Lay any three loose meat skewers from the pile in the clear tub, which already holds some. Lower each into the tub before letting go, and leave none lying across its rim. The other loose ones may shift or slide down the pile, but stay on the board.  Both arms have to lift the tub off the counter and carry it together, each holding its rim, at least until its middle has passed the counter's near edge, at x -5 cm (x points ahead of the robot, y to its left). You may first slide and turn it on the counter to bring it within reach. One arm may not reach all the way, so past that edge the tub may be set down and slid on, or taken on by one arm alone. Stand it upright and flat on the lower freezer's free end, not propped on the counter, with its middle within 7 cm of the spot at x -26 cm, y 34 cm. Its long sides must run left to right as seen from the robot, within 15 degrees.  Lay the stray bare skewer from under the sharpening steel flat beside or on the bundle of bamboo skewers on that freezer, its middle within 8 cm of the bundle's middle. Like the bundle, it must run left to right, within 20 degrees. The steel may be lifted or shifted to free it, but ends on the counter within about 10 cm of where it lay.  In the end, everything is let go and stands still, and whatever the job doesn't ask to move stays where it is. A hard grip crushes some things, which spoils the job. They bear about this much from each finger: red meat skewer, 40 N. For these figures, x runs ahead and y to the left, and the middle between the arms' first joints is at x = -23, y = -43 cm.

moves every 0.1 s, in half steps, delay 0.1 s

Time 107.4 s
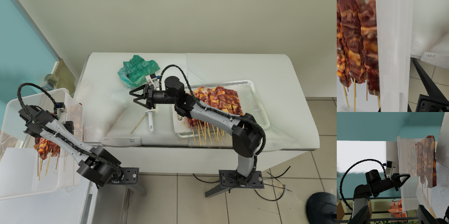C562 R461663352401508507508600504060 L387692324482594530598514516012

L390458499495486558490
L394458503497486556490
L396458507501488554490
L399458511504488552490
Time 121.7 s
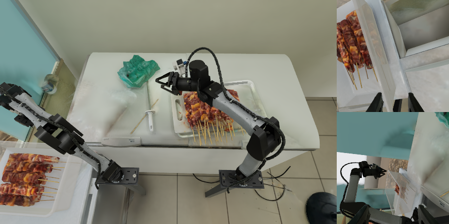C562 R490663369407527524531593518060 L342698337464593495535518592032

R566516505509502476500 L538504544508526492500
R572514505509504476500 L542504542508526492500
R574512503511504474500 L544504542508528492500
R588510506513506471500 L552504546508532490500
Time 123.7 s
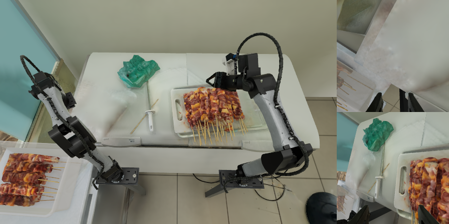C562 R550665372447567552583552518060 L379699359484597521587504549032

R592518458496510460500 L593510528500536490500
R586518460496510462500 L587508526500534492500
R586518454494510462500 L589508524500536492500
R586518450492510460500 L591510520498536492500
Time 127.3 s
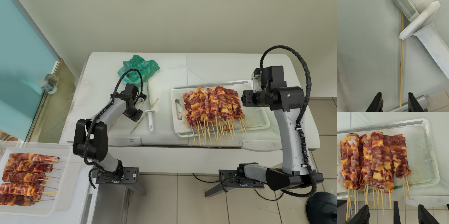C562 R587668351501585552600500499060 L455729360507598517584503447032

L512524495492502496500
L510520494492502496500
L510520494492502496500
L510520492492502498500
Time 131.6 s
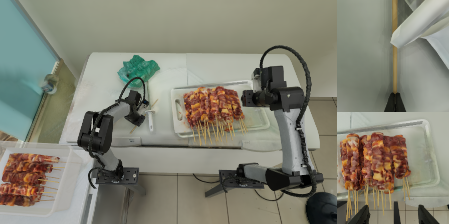C562 R587668351501585552600500499060 L457743358509599513584499445003

L500494502
L490494496
L480492489502498500498
L465492472
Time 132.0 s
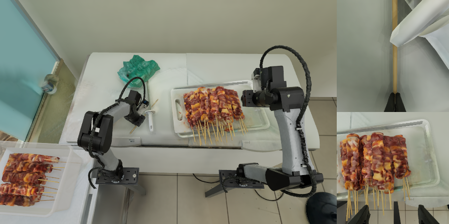C562 R587668351501585552600500499060 L457743358509599512584499445003

L450490456502496504498
L445492441504498506498
L449492438504500508498
L449494438506500510498
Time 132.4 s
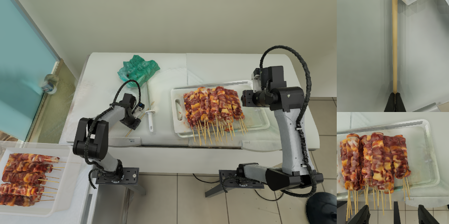C562 R587668351501585552600500499060 L451741352508599513584500446003

L447496439506500510498
L445498439506500510498
L445500439505500512498
L447496437503502512498
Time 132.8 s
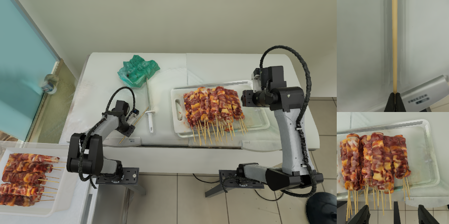C562 R587668351501585552600500499060 L443740342505599515585504447003

L449496436503502512498
L462498452500502510498
L476482463500502508498
L485462471498502504498
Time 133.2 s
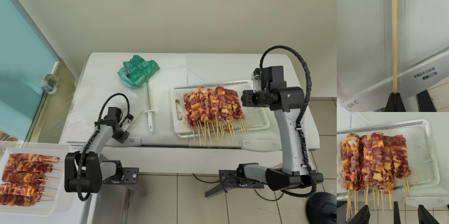C562 R587668351501585552600500499060 L437738335501598519584509447003

L489444475502500502498
L491430484506500500498
L495452488
L497478486
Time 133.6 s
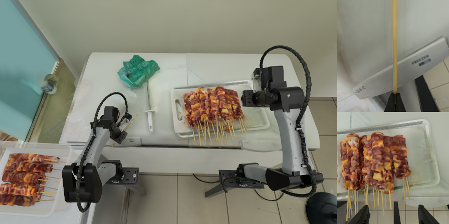C562 R587668351501585552600500499060 L436729333501598522584511446003

L499498486
L498502492
hold
hold
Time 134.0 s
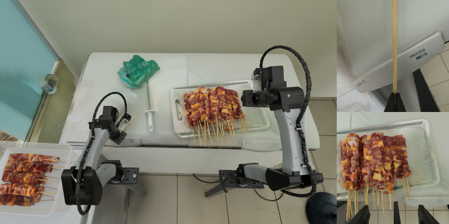C562 R587668351501585552600500499060 L436728331501598519584510446003

hold
L482490507500490498498
L467482512500480496498
L447468518500470494498
L437460521500464494498
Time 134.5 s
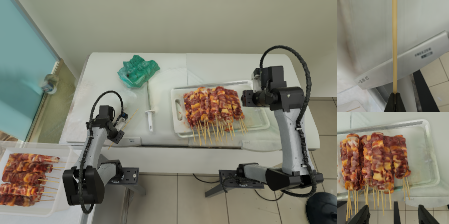C562 R587668351501585552600500499060 L432726332500598520588509453003

L451470514500474494498
L452472508498474494498
L446472501498470492498
L452474502498474494498
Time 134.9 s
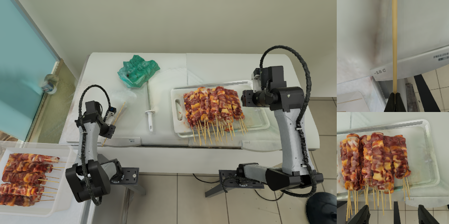C562 R587668351501585552600500499060 L422721335499598521595507470003

L446470501500472494498
L444470497500470492498
L448476496498474492498
L444476491500472492498
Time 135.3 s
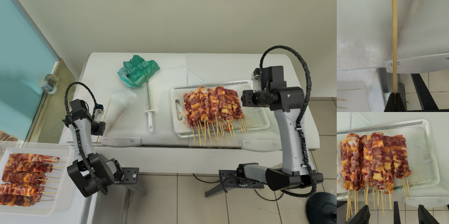C562 R587668351501585552600500499060 L412716335498598522599505489003

L443476485500470490498
L449480484500474492498
L447480482500474494498
L445482475500472494498
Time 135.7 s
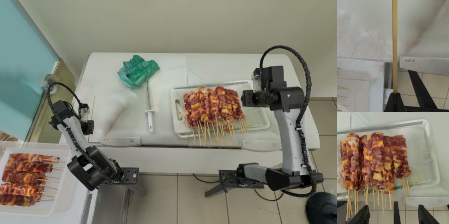C562 R587668351501585552600500499060 L402712333496597522600502506003

L449484476500472494498
L445484471502472496498
L446486465502470496498
L448486466500472496498
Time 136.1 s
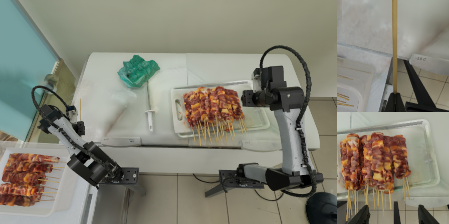C562 R587668351501585552600500499060 L392709328494597523597501523003

L446488459500472498498
L446490455502470498498
L452492456502472498498
L452492452502472498498
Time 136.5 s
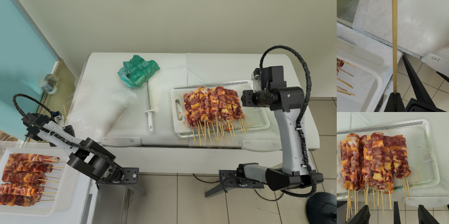C562 R587668351501585552600500499060 L383707320490597522591501541003

L452490448502472498498
L456492448502472498498
L457492444502472498498
L457494440502472498498
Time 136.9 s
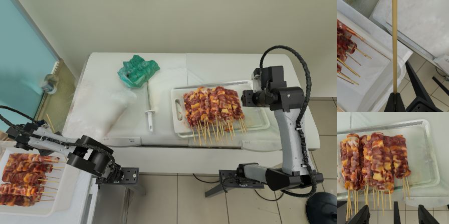C562 R587668351501585552600500499060 L375705310486597520582500557003

L459496442502472498498
L459498438502472500498
L461498436502472500498
L459498434502472500498
